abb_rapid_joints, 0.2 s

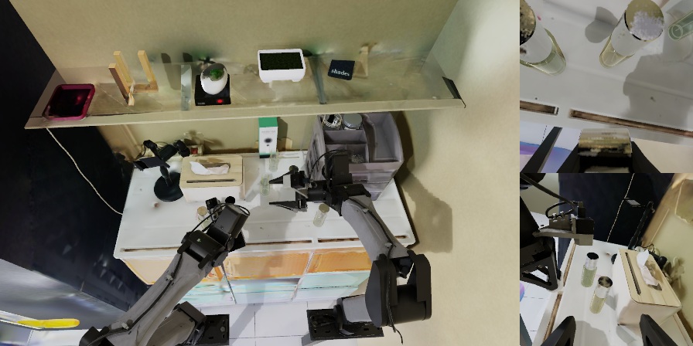R joints 5 83 60 -24 -73 -62, 307 -26 198, 11 97 -21, 96 -6 26, 58. L joints -36 60 50 -52 -12 -49, 226 104 100, 49 -8 -87, 22 -95 22, 37. Camera -86 33 903, 55 -3 -84, -5 -100 0
T_ROB_R: MoveAbsJ [5.1,83.1,60.1,-24.0,-72.9,-62.2], vmax, fine, tool0;
T_ROB_R: g_MoveTo 57.8;
T_ROB_L: MoveAbsJ [-36.3,59.9,49.9,-52.3,-12.0,-49.3], vmax, fine, tool0;
T_ROB_L: g_MoveTo 37.0;

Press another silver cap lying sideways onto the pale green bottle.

T_ROB_L: MoveAbsJ [-26.9,57.8,56.7,-58.4,5.7,-36.9], vmax, fine, tool0;
T_ROB_L: g_MoveTo 0.0;
